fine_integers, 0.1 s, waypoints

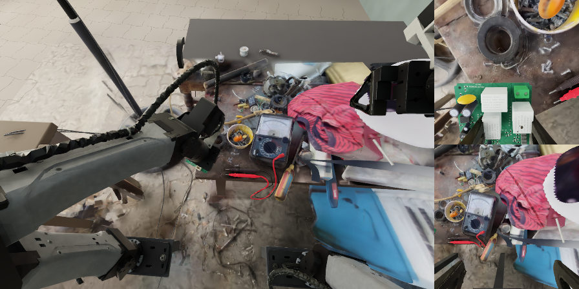R 279 -274 323, 49 0 -87, 1 -100 1, 93. L 273 52 64, 26 -14 -96, -47 -88 0, 46. Camera 61 -4 564, 45 5 -89, 6 -100 -2
27932,-27401,32276,30323,221,7938,9308,27344,5225,6446,29489,-7362,4450,4578

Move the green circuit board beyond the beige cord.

27921,-27391,32273,30329,224,7933,9320,29449,5117,7146,29479,-7375,4468,0
